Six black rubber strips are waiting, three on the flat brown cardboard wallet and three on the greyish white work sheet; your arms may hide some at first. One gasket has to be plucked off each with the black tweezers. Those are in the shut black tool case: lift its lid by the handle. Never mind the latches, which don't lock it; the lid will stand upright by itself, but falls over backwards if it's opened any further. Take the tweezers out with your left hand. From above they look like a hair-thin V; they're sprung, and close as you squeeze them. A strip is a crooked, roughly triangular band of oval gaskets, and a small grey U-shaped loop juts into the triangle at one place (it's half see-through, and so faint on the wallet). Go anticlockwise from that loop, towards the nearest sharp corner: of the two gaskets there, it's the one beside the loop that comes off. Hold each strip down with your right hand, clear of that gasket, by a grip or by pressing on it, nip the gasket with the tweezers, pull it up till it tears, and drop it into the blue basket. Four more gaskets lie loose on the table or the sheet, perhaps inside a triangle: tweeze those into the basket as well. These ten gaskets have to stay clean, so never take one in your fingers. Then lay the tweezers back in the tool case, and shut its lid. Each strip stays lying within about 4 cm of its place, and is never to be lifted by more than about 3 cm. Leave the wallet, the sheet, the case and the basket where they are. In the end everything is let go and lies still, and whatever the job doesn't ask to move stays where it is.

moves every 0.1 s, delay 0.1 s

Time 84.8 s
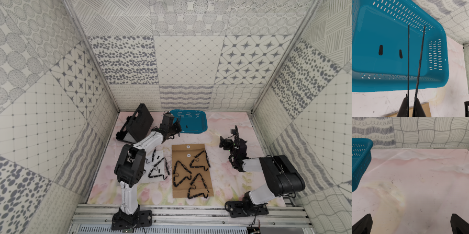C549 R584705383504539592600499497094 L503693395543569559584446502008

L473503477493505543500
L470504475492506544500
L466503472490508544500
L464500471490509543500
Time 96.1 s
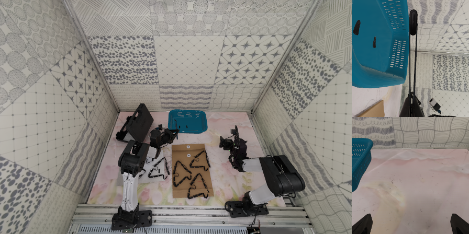C549 R584705383504539592600499497094 L500701394579512560507401511004

L505496501505503499500
L504498500503502499500
L503499499
L501498500
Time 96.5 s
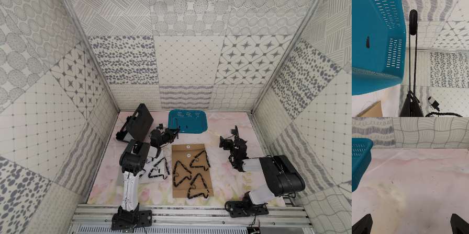C549 R584705383504539592600499497094 L501700394581509558506400507004

hold
hold
L499502501
L499502501
L499502501
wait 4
L499501500500499501514
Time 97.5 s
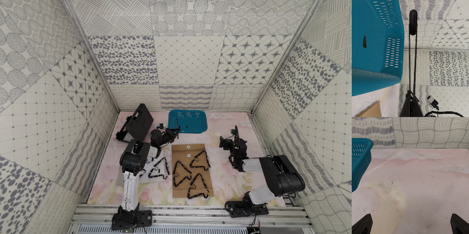C549 R584705383504539592600499497094 L501700394581508558505400506004

L499501500500499501505
hold
hold
hold
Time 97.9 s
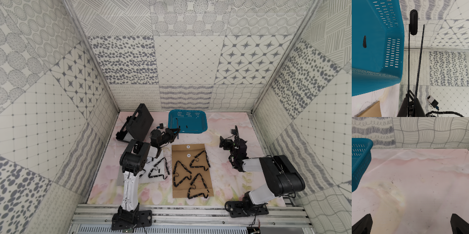C549 R584705383504539592600499497094 L501700394581508558505400506007

hold
hold
hold
hold
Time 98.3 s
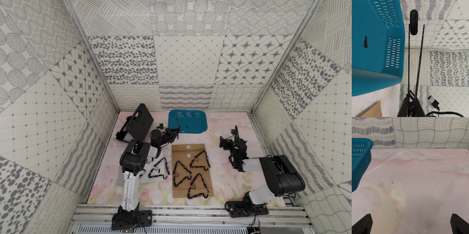C549 R584705383504539592600499497094 L501700394581509558506400507007

hold
hold
L500491499501500504500
L500483499503500509500
L500481499503500518500
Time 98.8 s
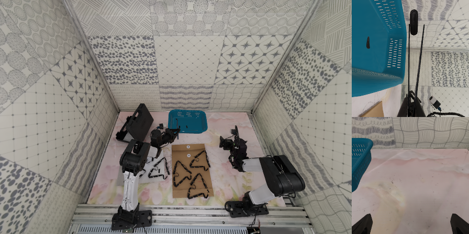C549 R584705383504539592600499497094 L501701394580513558510401508007

L500477500504501526500
L501481500503501532500
L500489501501500536500
L498499498498500539500
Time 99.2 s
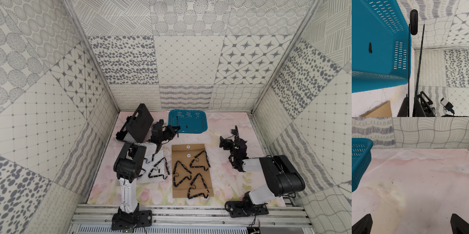C549 R584705383504539592600499497094 L502693395575530559535406503007

L495506496496499541500
L492510494495499542500
L490511493495499542500
L487508491495500542500
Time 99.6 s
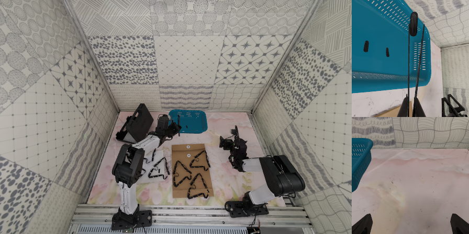C549 R584705383504539592600499497094 L504694395558557558568427505007

L484506489495501542500
L480506485494502542500
L476510481493503543500
L472514477491504544500
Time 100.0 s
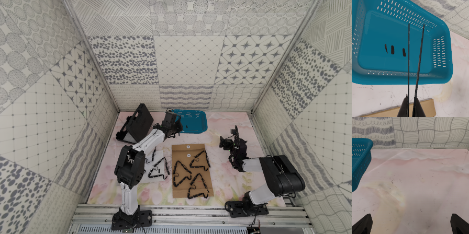C549 R584705383504539592600499497094 L503689393535574557590457502007

L468514474489505544500
L465510471488506543500
L462505468488507543500
L459503465487507542500
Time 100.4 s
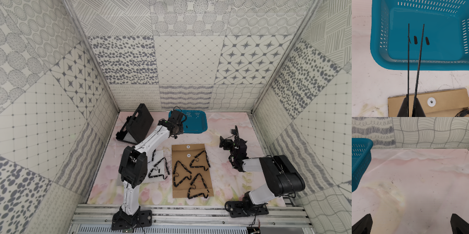C549 R584705383504539592600499497094 L497689387507586551600494497007

L457501463486508542500
L452497458485508540500
L448492454484508538500
L448502441482503527500
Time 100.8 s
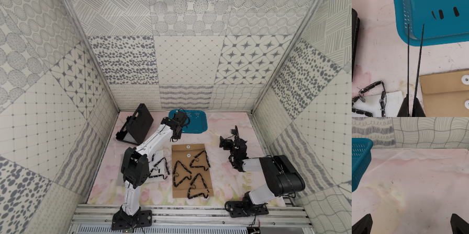C549 R584705383504539592600499497094 L488689377479589541595529485007

L451509430482497516500
L464511420487491497500
L480508421494487483500
L496505421500485471500
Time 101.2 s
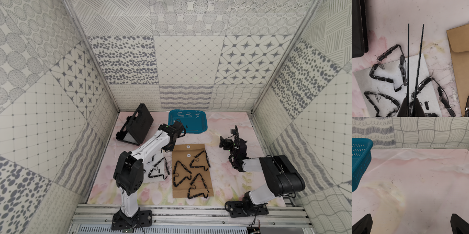C549 R584705383504539592600499497094 L475695354470592524592535482007

L508505425502485464500
L508514428499486466500
L505523431494487471500
L503528445490489480500
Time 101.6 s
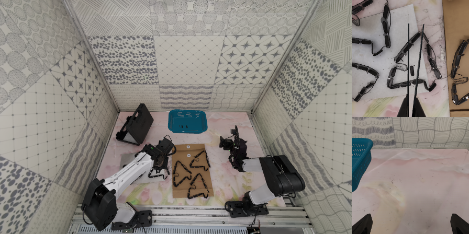C549 R584705383504539592600499497094 L472699329496597523600506492007

L501529456488490487500
L501526472488492494500
L499526478487494499500
L500516487491495500500
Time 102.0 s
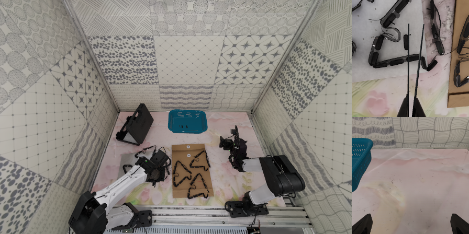C549 R584705383504539592600499497094 L470708318502599512600498498007

L500510491493496500500
L500504493496497500500
L499502494497497500500
L499502493496497500500
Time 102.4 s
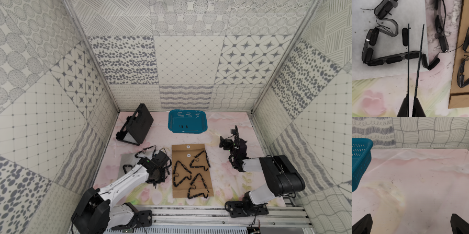C549 R584705383504539592600499497094 L471710318502600509600498499007

L498502493496497500500
L498502493497498501500
L497502494497498501500
L498502496
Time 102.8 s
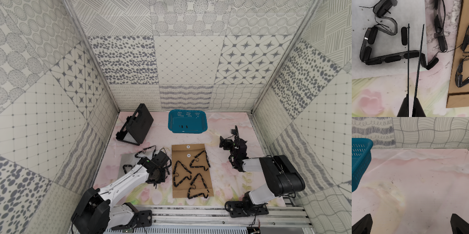C549 R584705383504539592600499497094 L471710317503600508600497501007

L498502497
L498501498
hold
hold
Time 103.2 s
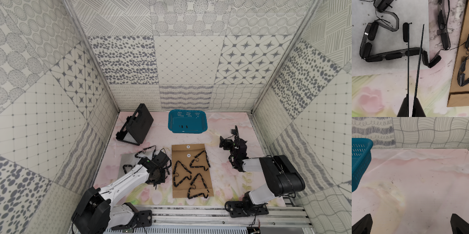C549 R584705383504539592600499497094 L471711316502600506600498502007

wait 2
L498502499499500501500
L495504496498499502500
L494505495498498503500
L493505495497498503500
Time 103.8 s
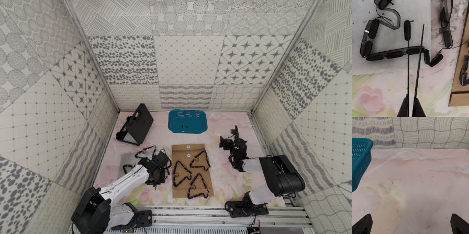C549 R584705383504539592600499497094 L470712315501600505600499502007

L495503497498498502500
L497502499
L497501500
L498501500
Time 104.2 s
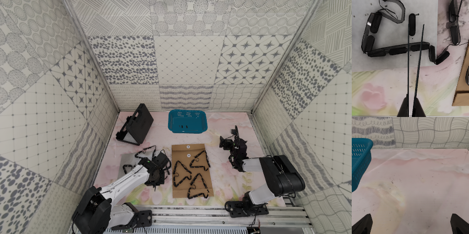C549 R584705383504539592600499497094 L469713314500600503600500503007

L498500501
L498500501
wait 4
L499503500499501502500
L498507499497501503500
L499506499498501503500
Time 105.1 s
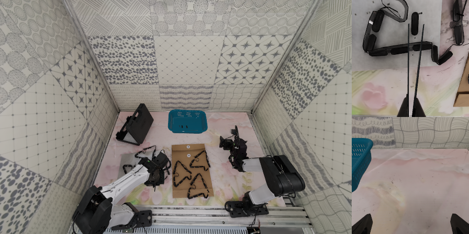C549 R584705383504539592600499497094 L469714314498600501600502504007

L499503500
hold
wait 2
L500500501
L500501501500501501500
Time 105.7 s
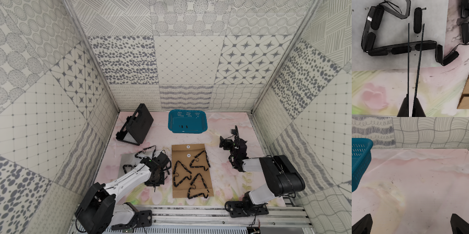C549 R584705383504539592600499497094 L468715314497600500600503504007

L500501500500501501495
L500501500500501500495
hold
hold
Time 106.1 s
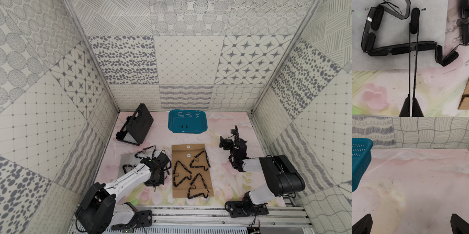C549 R584705383504539592600499497094 L468715314496600500600504504004

L502494502503501498500
L503487504506501495507
L503484505508500494500
L504483505509500494500
L503489503505501496500
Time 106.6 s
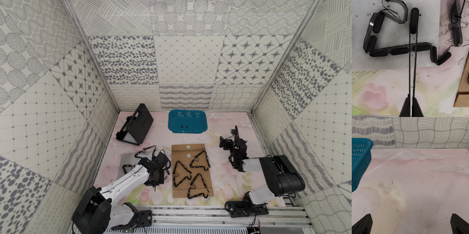C549 R584705383504539592600499497094 L469711315501600506600499504004

L501495502503500498500
L501497501
L501498501
L501497501
L501497501
L501498501
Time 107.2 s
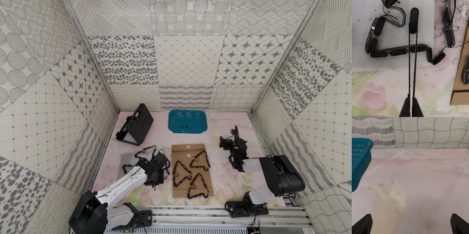C549 R584705383504539592600499497094 L469710315502600508600498504004

hold
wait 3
L503494505502498498500
L507488512504496496500
L517478529508491492500
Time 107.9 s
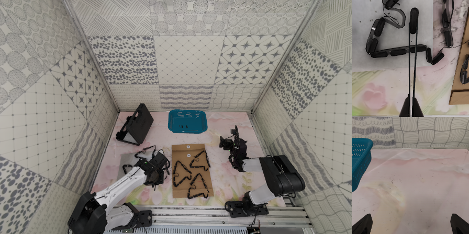C549 R584705383504539592600499497094 L469709315503600509600497504004

L527468545511485489500
L538465562514481483500
L542470570514477480500
L544478573513478475500
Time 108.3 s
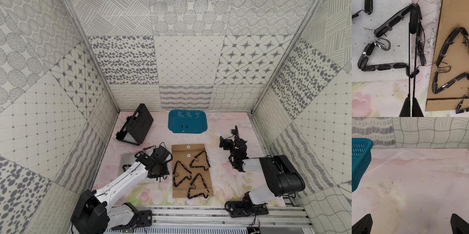C549 R584705383504539592600499497094 L477700329512597521597484518004

L549481575513480471500
L551485574513485466500
L553487572515489463500
L552486568517495461500
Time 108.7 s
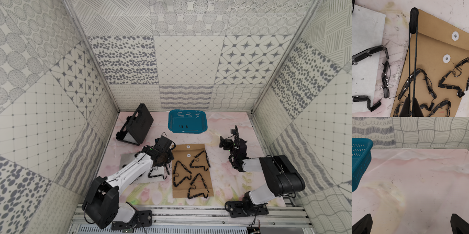C549 R584705383504539592600499497094 L488700348529589534586459532004

L551486563518499460500
L547485557519503460500
L545482555520505460500
L544475555521506459500
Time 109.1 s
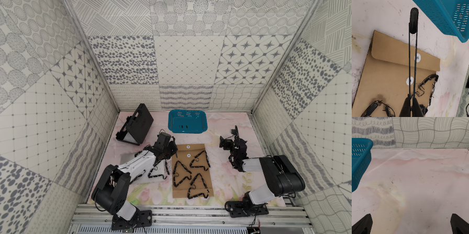C549 R584705383504539592600499497094 L499702363555570546566430528004

L543469555522507458500
L541467557521508458500
L539466558520508458500
L535467556518508462500
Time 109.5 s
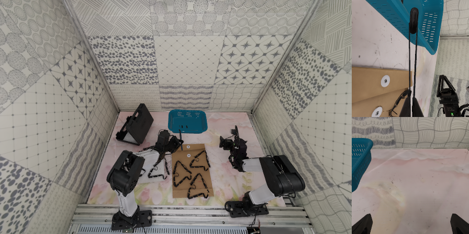C549 R584705383504539592600499497094 L509705378575543550539410520004

L530466550517507465500
L522470535514506473500
L515477523510505479500
L508480512508504486500
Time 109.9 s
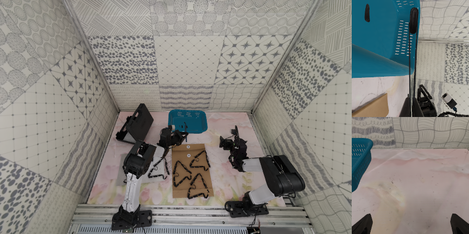C549 R584705383504539592600499497094 L516704391584519551515402513004

L504482507508504491500
L502484505507503494500
L501487504507503495500
L501489504506503496500
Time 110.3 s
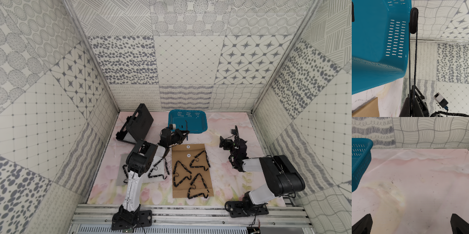C549 R584705383504539592600499497094 L517702392585515551510401512004

L501490504506503496500
L500493504505502497500
L500496502504502498500
hold
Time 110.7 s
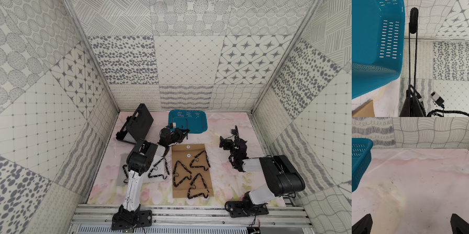C549 R584705383504539592600499497094 L517700393586510550507401507004

hold
hold
hold
hold
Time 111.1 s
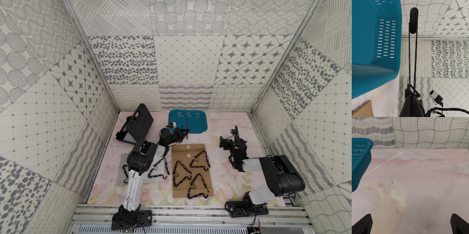C549 R584705383504539592600499497094 L517700393587508549506400505004

L500501500499499501514
L500502500499499501505
hold
hold
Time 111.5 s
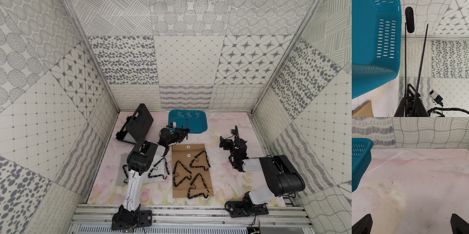C549 R584705383504539592600499497094 L517700393587508549506400505007

hold
hold
hold
hold
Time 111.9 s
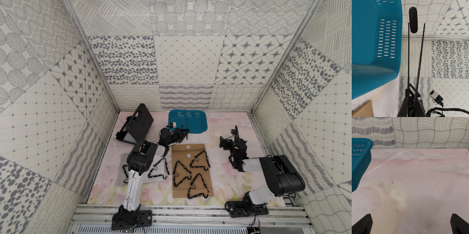C549 R584705383504539592600499497094 L517700393587509549507400506007

hold
hold
hold
hold
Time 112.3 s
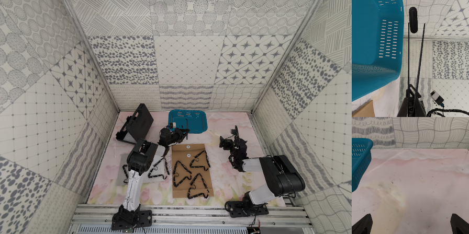C549 R584705383504539592600499497094 L517701393586510550507400507007

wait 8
R500500500500500500460 L500490500502500504500
R500500500500500500460 L499481500504500508500
R500500500500500500460 L499480500504500517500
R500500500500500500460 L499479501505500524500
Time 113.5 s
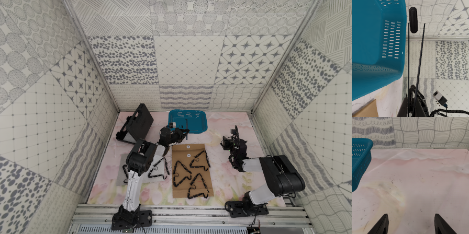C549 R584705383504539592600499497045 L517699393585515550514401506007

R500500500500500500460 L500486501504500531500
R500500500500500500474 L501495501503500536500
R500500500500500500492 L500504497501500539500
L498510496499500540500
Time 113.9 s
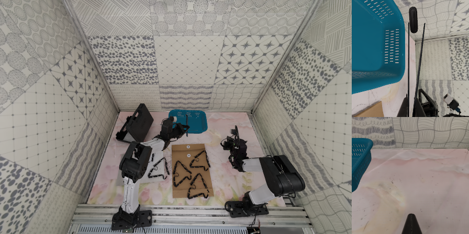C549 R584705383504539592600499497000 L518691394577536552542409499007

L495515495498499542500
L492516495497499542500
R500499500 L489516492497500543500
R499498500 L486521490496501543500
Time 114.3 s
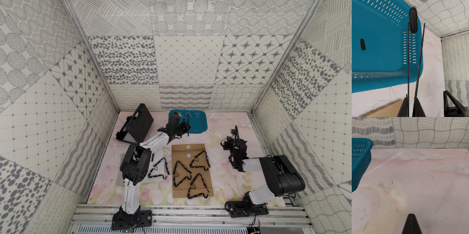C549 R584705383504539592600499497000 L519690394559560553572431497007

R498498500 L482524486495502544500
R498498500500499500500 L479527483494503545500
R496498500500498501500 L475525478493504545500
R494498500 L473519476493505545500
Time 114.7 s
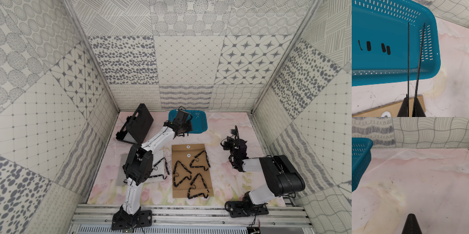C549 R584705383504540592600499497000 L518689391535577553593463493007

R492499499499496501500 L470513474493507544500
R488501499499495502500 L469511472493508544500
R483503499497493503500 L466512469491510543500
R478504498496491503500 L466512468490511543500
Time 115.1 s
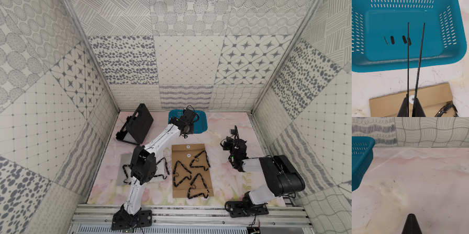C549 R582705383501540591600499499000 L514686385509586550599498485007

R467507496492485506500 L468518464487511539500
R456508495490480509500 L471523460485511536500
R447498493489475513500 L481521455484508521500
R442488491489472517500 L492516453486505506500
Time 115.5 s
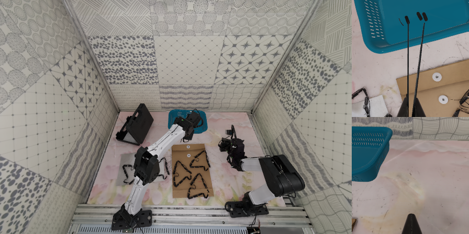C549 R571708381484548586599506515000 L509689375488590542593525472007

R442483486487471519500 L501512446486504495500
R443483482484471520500 L510499441487503487500
R444500473478471519500 L521489440490505483500
R444513467472471518500 L525491438489507483500
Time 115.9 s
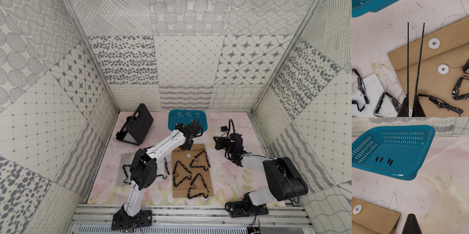C549 R556702380453550573589526539000 L509693358494595529591517463007

R446525460469472515500 L522509438485508489500
R447533456467473512500 L520522440483509493500
R457533457470478509500 L515536451482507498500
R466529461474483507500 L510543460483505502500
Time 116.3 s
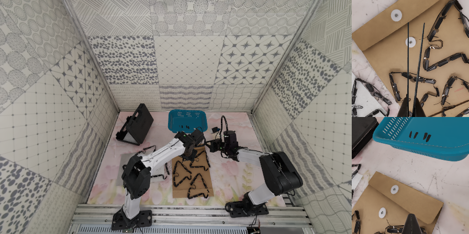C549 R540710370432559543573548549000 L514698341503599515587505451007

R478522471481488504500 L507535474487502502500
R485516479486492503500 L504533482489501504500
R490508487491495502500 L501525487491500504500
R493503492494497502500 L500517490493499503500
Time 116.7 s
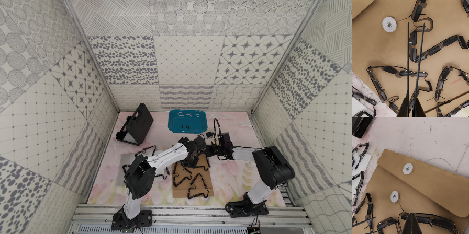C549 R535716363427563528568557547000 L516706336503600508586502448007

R495501495496497502500 L499512491494499503500
R495500496497497502500 L498510492495499503500
R496501496497497502500 L497510492495499503500
R496501496497498502500 L497510492495499503500
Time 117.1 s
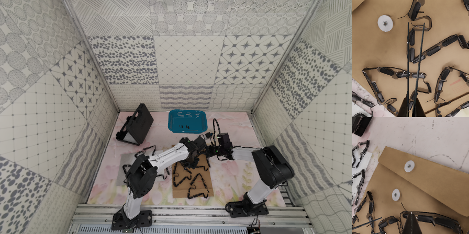C549 R535716363427562527567558547000 L517706336503600507586501448007

R497501497497498501500 L497509492495499503500
R498500497 L497507493496499503500
R498500498 L497504495498499502500
L498501497
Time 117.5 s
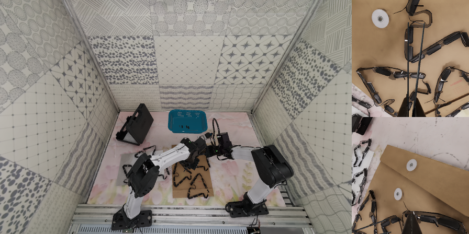C549 R534716362426562525565560546000 L517709334502600504586500448007

L498500499
hold
hold
hold
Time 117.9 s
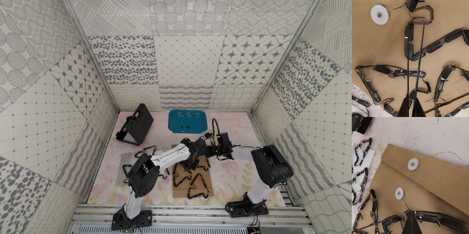C549 R534717362426562524565560546000 L516709334501600503586501449007

R501507498498500499500 L498502499499500501500
R501514496496500499500 L496505498499500502500
R501518494495500498500 L495508498498500503500
R501518493495500498500 L494509497497499504500
R501514494496500498500 L495509498498499504500
R502512495496500499500 L495508499498499503500
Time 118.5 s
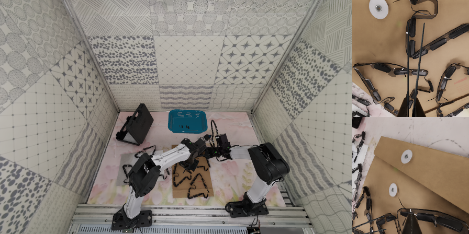C549 R534722360427565520566562543000 L515711333498600501586502449007

R502508496 L497505500
R502505497 L498503500
R501502498 L498503500
R501502498 L498503501
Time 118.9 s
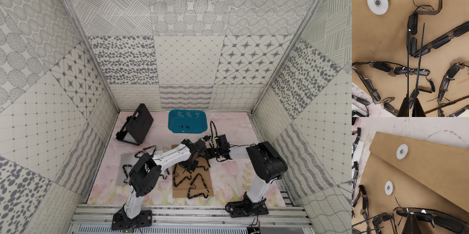C549 R534724360427566519566562542000 L515712333497600500586502449007

R501502498 L498503501
R501502498 L498502501
R501502498
R502502498
R502502498
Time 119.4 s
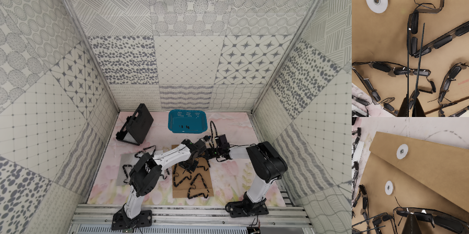C549 R534724359427566518566562542000 L515712332497600500586503449007

R501501499
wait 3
R500503499 L500505499499500501500
R501506498499500499500 L499509499498500502500
R501506499 L499508499
